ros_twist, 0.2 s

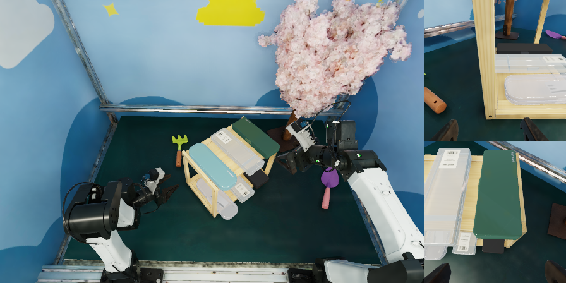R 334 -199 280, 59 51 -63, 65 -76 -1, 91. L 319 205 99, 62 -77 -15, -78 -63 2, 55. Camera -129 56 877, 64 -1 -77, 1 -100 1

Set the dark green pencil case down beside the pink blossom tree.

right_twist: {linear: {x: 0.094, y: 0.060, z: -0.038}, angular: {x: 0.01, y: 0.02, z: -0.05}}
right_gripper: {position: 0.091}
left_twist: {linear: {x: 0.122, y: -0.050, z: 0.030}, angular: {x: 0.02, y: -0.05, z: 0.05}}
left_gripper: {position: 0.054}
